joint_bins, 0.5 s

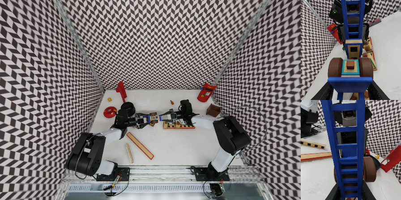R joints 22 106 54 25 -72 -55, 313 -4 153, -10 99 -14, 86 16 48, 31. L joints -14 88 32 38 60 48, 304 85 157, 27 -95 -16, -85 -15 -51, 52. Camera -44 66 797, 63 1 -78, 0 -100 -1

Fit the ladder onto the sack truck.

126 127 129 124 126 125 0 128 128 128 127 128 129 31
